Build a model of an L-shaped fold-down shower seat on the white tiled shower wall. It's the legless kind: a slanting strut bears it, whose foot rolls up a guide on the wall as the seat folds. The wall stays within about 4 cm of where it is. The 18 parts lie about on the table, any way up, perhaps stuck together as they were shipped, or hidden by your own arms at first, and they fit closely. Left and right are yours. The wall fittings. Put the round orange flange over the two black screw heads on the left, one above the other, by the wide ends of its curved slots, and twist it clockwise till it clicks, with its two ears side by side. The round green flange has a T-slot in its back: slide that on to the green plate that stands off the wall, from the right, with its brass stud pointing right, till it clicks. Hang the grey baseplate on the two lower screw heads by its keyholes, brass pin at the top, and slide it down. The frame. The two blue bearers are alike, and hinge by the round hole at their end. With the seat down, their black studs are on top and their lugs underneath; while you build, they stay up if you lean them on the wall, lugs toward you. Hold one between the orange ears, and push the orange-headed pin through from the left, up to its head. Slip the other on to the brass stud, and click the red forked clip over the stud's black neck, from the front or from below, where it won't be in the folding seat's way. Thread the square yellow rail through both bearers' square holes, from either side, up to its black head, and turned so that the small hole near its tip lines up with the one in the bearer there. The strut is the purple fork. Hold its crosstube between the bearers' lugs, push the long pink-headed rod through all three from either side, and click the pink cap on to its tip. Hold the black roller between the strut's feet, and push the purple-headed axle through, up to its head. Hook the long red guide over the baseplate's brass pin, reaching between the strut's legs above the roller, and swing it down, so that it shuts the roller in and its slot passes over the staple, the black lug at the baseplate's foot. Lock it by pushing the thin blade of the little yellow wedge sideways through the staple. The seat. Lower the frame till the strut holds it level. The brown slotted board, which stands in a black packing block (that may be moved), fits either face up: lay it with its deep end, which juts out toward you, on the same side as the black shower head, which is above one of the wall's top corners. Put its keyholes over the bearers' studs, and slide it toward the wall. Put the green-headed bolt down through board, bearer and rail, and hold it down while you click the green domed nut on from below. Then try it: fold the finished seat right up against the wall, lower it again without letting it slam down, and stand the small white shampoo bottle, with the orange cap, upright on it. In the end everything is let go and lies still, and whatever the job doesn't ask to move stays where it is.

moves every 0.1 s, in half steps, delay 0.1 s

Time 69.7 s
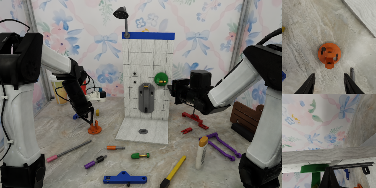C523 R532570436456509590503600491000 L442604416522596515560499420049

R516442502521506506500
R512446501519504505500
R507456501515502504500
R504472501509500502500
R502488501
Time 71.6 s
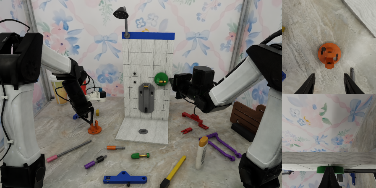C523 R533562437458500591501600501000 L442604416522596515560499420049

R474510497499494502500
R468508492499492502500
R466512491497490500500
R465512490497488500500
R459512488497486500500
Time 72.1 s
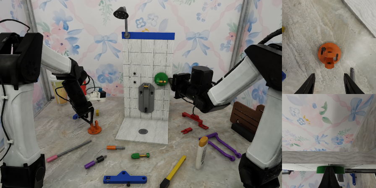C523 R532562437458499591500600501000 L442604416522596515560499420049

R456512488497484500500
R453512486497482500500
R448514485497482500500
R450514483497482500500
R451514485497482500500
R460512486497484500500
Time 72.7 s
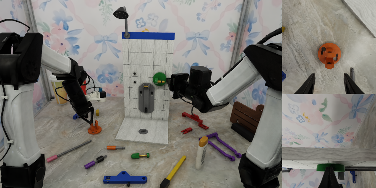C523 R528562436453499588500600501000 L442604416522596515560499420049

R475512493497490500500
R480512497497492500500
R482514496497494500500
R484512498497494500500
R487510494
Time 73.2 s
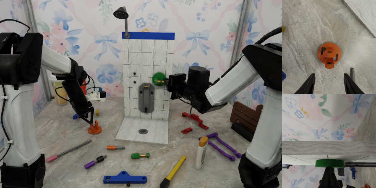C523 R526562436451499587500600501000 L442604416522596515560499420049

R488508496
R489506494
R491506495
R519506489498498499500
R549506483500502500500
R565506462500500500540
R570502446500502500540
R560490453502504501524
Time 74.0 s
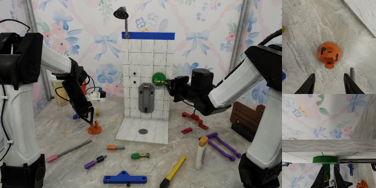C523 R531564431449500586501600500039 L442604416522596515560499420049

R542492457
R534506460
R531518463494506498500
R530518468496508499500
R527514473496508499500
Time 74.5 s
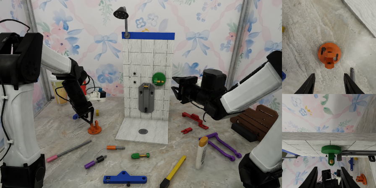C523 R534561424448497585499600503040 L442604416522596515560499420049

R527516475496508499500
R527512478496508499500
R526514480496508499500
R524516479496508499500
R524518483496508499500
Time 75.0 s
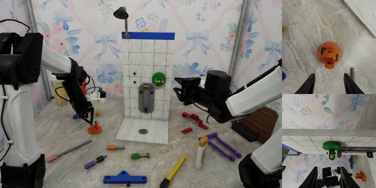C523 R535561420448497585499600503040 L442604416522596515560499420049

R521518489496508499500
R518516494496508499500
R518514496496508499500
R519514495496508499500
R519514495496508499500
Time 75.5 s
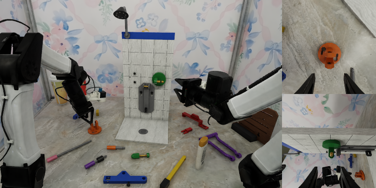C523 R536562419447498585500600502040 L442604416522596515560499420049

R518512496496508499500
R514508501497506500500
R510504503
R506502502
R503500502
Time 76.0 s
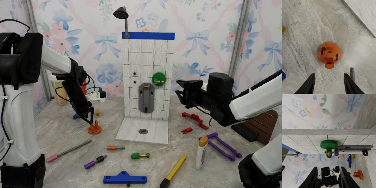C523 R537563418449499586500600500040 L442604416522596515560499420049

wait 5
L503500500
L506500499502502501500
L504500501
hold
hold
hold
L503514502
L508528506500504503500
L508530503
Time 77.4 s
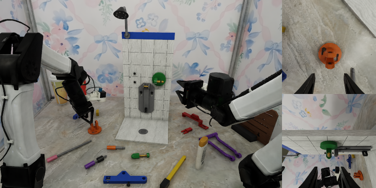C523 R537563418450500586500600500040 L442604417522596516560500420049

L509538502
L506538502496504502500
L505536504
L506534502
L507532501
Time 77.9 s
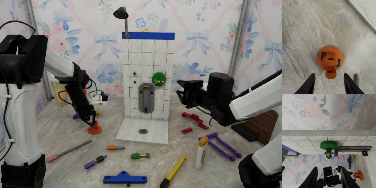C523 R537563418450500586500600500040 L443609418521597515559500419049

L506530499
L506530499
L504528498
L504526498
L504522495
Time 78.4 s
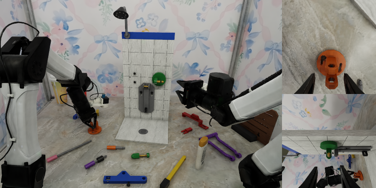C523 R537563418450500586500600500040 L444612418521596516558501419049

L504518495
L502516494
L502514494
L502514494
L501514493
L501512493
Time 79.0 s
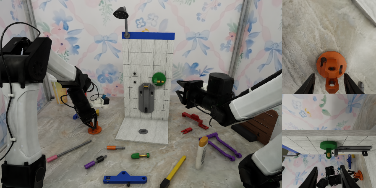C523 R537563418450500586500600500040 L445614419521597515558500418049

L501508496
hold
hold
hold
hold
L500500500500500500460
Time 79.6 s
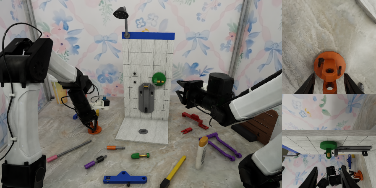C523 R537563418450500586500600500040 L445615418521597514558500418049

L500500500500500500460
L500500500500500500480
L500500500500500500492
L500500500500500500491
L500500500500500500491
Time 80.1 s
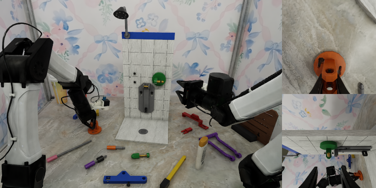C523 R537563418450500586500600500040 L445615418521597514558500418019

hold
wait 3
R495504496509492489500 L500478500
R489508491516484480500 L500458500
R481514485522476472500 L507438501506502499490
R472518478526468467500 L513422500512504497490
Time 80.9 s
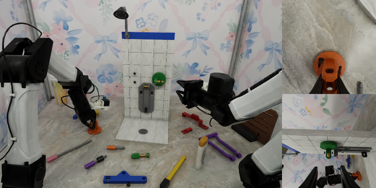C523 R537563419446498584505600505040 L445613417521597513557498418019

R468520472530464465500 L532412495527508491490
R468524470530464462500 L547406489540510488490
R466526466530462462500 L559412483546514483490
R464526464530462462500 L568418485549514480490
R466526466530462462500 L569420496551514477490
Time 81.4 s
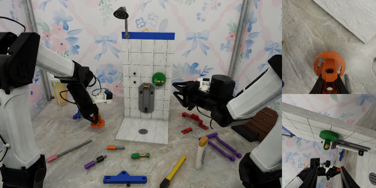C523 R533566416430497572522594525040 L452601412526593528550511414019

R468526467530462462500 L571418500554514476490
R468520470531462463500 L571412500555514475490
R467518471531462463500 L571408500557514473490
R468520472530462462500 L572406503557514473490
R468528472527464463500 L572404503557514473490
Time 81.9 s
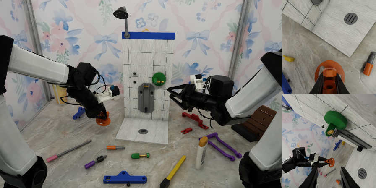C523 R527568412416501555532582548040 L465592407539579548543531415019

R469534471524462463500 L571402500558512474490
R468538470522462462500 L568400500559512473490
R477534474514472473500 L564396499559510473490
R485528480506482482500 L562394503561508471490
R491528483499490489500 L563390501561508471490
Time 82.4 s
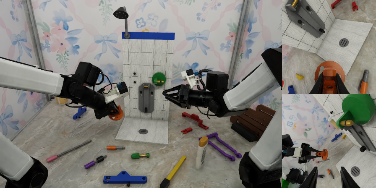C523 R524570409409509541536567565040 L479582403554558561537549421019

R493522487498492493500 L561388500562508470490
R495516491495494496500 L541402507550504476490
R496514492495496496500 L533402506549504477490
R496512492494496498500 L530404503547504479490
R498506496 L532406498547504479490
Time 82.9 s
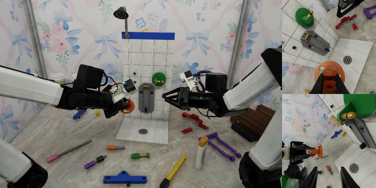C523 R523572408409512539536566565040 L488573401563539568537562431019

R498502496 L524418499538502481490
L518420504535502482490
L513424503532500482490
L516432500531502483490
L514438498528502487490
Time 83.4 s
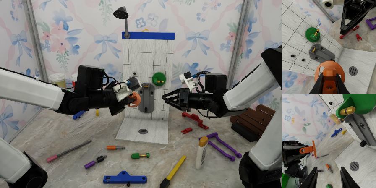C523 R523573408408513538536567565040 L494567399567526569537569438019

L513442500525502487490
L510444500525500487490
L511448499523500487490
L508450499523500487490
L504454501520500488490
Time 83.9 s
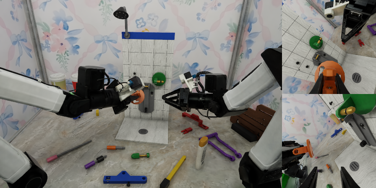C523 R523573408408513538536567565040 L497564398570519569538572442019

L500458503516498490490
L498462503515498491490
L498462503513498490490
L498464503512498491490
L498464503512498491490
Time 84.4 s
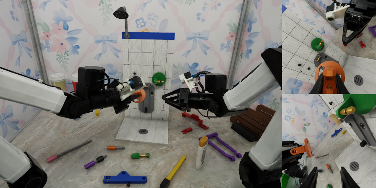C523 R523573408408513538536567565040 L497562398570516569539573444019

L498470503511498493490
L499474502508498493490
L497482500505500497490
L498488499
L498492499
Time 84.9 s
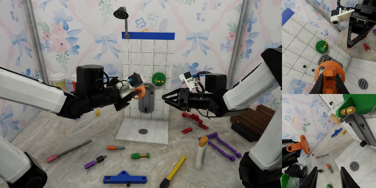C523 R523573408408513538536567565040 L497559399570511571541575448019

L498494499
hold
hold
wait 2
R522492497497508488500 L482524506486498502490
R545484492493514474500 L463546514470496502490
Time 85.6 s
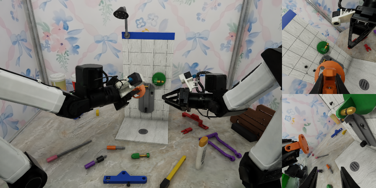C523 R523573407408513538536567564040 L496559398570511571541575448019

R546486493493514474500 L465548513470496502490
R557500492486518466500 L460564512462496500490
R563532488474522459500 L461578505453500501490
R553544488472518465500 L468566502462500500490
R558532482474518462500 L464574500456500501490
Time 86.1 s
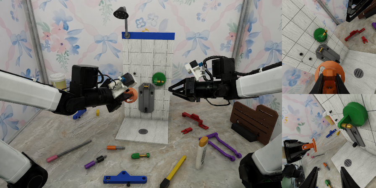C523 R531563406415527546552559561040 L487567403566525571543565438019

R566530478472520458500 L464578497453502501490
R556530480476518466500 L468566498462500500490
R560522476478518463500 L467572500457500499490
R565526472474518459500 L467578500452502500490
R557524479476516466500 L472568501459502501490
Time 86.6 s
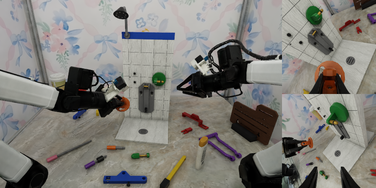C523 R540562404427546551569553550040 L480577404564540566544551426019

R563516475478518463500 L469568501454500500490
R568520469477520459500 L469566501454502497490
R559520473479516466500 L475550503462502496490
R565512472480518464500 L469560501458500498490
R570514469477520459500 L468564495454502497490
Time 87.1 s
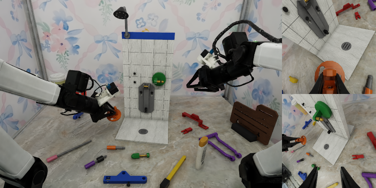C523 R549559403443562554582541540040 L472588406561555557546534418019

R559514473479516466500 L476550499464502497490
R564512474478518463500 L468558498460502499490
R572520470472520461500 L467564494456504498490
R561522474475516467500 L472552496463504499490
R562516473476516466500 L473556492463502499490
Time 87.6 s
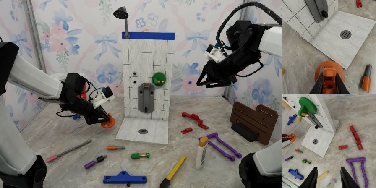C523 R558554400462574555592526529040 L463598410559567546550515415019

R560518469476516466500 L481554485467506497490
R558514472476516466500 L483552489467504497490
R557512473478516467500 L486548489475504496490
R552514472478514470500 L498540486482506496490
R548516474480512474500 L505532484489506494490
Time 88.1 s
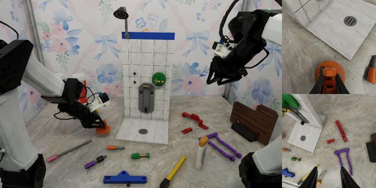C523 R567552398480583553598512519040 L459606409558573537550504413019

R543516475481510475500 L506530487489504494490
R537516478483508479500 L506528487492504494490
R533516480484508482500 L505532484489504494490
R525516481486506486500 L504536482489504494490
R520518485486504489500 L504538482489504494490
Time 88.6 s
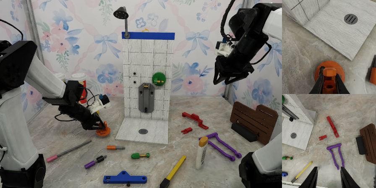C523 R571552396490586550599503514040 L460608410558572537549504413019

R514518486488502493500 L503536480489502494490
R511516489488502493500 L503530480491502495490
R511516489489500494500 L502522481491502495490
R511516489489500494500 L504520482491502495490
R509514489491500495500 L504520482488502496490
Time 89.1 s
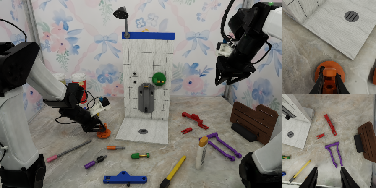C523 R572552395492587548599501514040 L460610410559572537549505413019

R505510491494500498500 L502520481488502496490
R504508495 L502520481488502496490
R501504498 L501514483492502497490
R500504500 L501508488494502498490
L502502494
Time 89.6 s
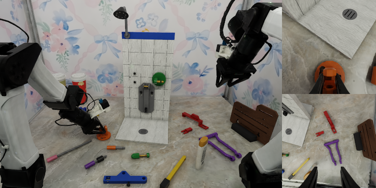C523 R573553394493588546599501514040 L460613408560573533549500413019

hold
hold
hold
hold
hold
hold
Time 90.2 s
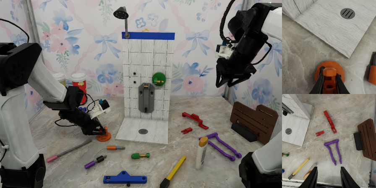C523 R573554394493589546599501514040 L460613407561572532548499412019

hold
hold
hold
L499500502502498501528
L499500502502500501528
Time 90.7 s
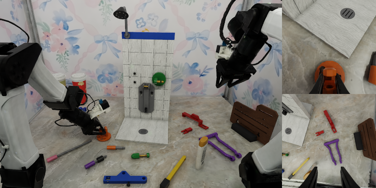C523 R573554394493589545599501514040 L460613407561573532548499412026

L499500502502500501520
hold
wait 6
L485482493
L468464485
L462454480497494500517
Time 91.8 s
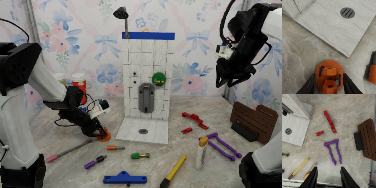C523 R573554395493589546599501514040 L458612407560573532548499412045

L468444480496490499517
L490458484487482500509
L504472488480472502500
L508484493475462503500
L508486496472454503500
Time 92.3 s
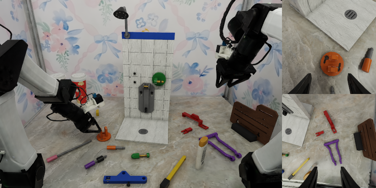C523 R573554395493589546599501514040 L455606405554576535558496418062

L503484502471448505500
L501480506472446506500
L498480506472446506500
L498482503472444506500
L496484502472444506500
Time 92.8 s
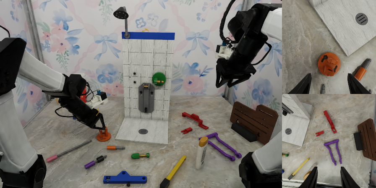C523 R573554395493589546599501514040 L456604406541584535578487438062

L497486500474444507500
L496490499471444508500
L495496496471444508500
L495500496468444508500
L495500493468444508500
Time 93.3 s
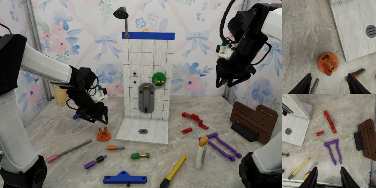C523 R573554395493589546599501514040 L458601407528590532592484465062

L495498493470444509500
L495496491470444509500
L493496489469444511500
L493496489469444511500
L493498487469444511500
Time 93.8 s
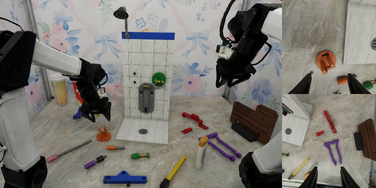C523 R573554395493589546599501514040 L459599409516596523599484497062

L494498482469446511500
L492498481467446512500
L494496482469446514500
L492496481468446515500
L493496477468446515500
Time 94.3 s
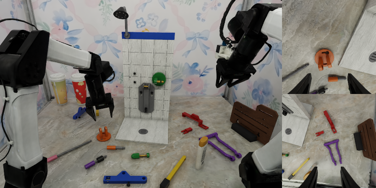C523 R573554395493589546599501514040 L461597411508599512596489527062

L490508474472458513500
L488516473480470512500
L485522473484482510500
L489522479488486509500
L489526481490490510500
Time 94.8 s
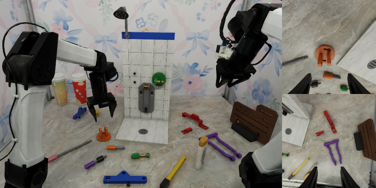C523 R573554395493589546599501514040 L461598410505600504590494544062

L489530481490490510500
L489530481490492510500
L491526483491494508500
L491520485494494508500
L491516485494496508500
